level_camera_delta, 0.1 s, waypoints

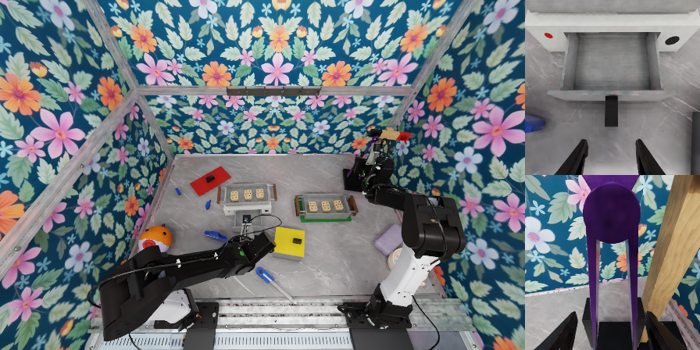R 458 618 605, 18 20 96, 98 0 -18, 62. L -57 746 285, -4 74 67, 100 1 5, 46. Camera 804, 0 77 63, 100 0 0

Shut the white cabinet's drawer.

R486496448500498500501 L500520530500500499500
